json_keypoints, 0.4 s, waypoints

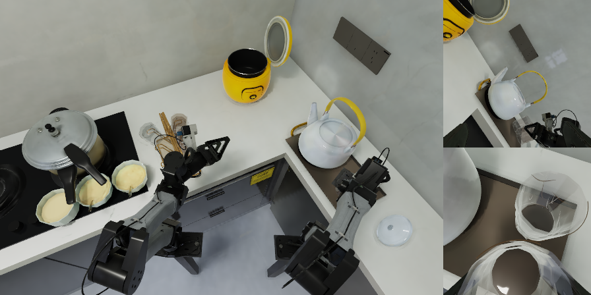R 196 -396 103, 48 -41 -77, -65 -76 0, 74. L 274 65 232, 68 -73 7, -42 -31 86, 91. Camera -177 40 900, 54 3 -84, 4 -100 -1
{"right": {"points": [138.1, -346.1, 195.5, 226.3, -360.0, 102.6, 165.5, -431.4, 102.9]}, "left": {"points": [193.0, 152.5, 223.9, 251.3, 47.5, 279.7, 297.5, 81.8, 184.2]}}

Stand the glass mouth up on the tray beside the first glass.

{"right": {"points": [136.4, -343.3, 173.3, 215.1, -366.9, 80.0, 172.5, -416.9, 79.8]}, "left": {"points": [192.9, 152.4, 224.0, 251.0, 47.4, 280.1, 297.7, 81.8, 184.1]}}
